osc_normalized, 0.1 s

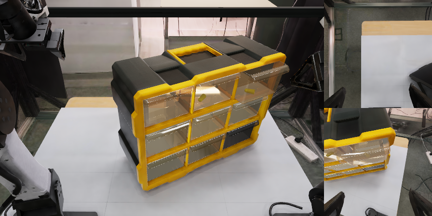R 143 -244 320, 69 27 -68, 30 -95 -8, 92. L 272 351 304, 47 -1 -88, 0 -100 1, 92. Camera -259 55 553, 79 0 -61, 1 -100 0

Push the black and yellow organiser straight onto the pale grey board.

[-0.059, 0.077, -0.119, -0.030, 0.010, 0.159, -1.00, 0.000, 0.000, 0.000, 0.000, 0.000, 0.000, -1.00]
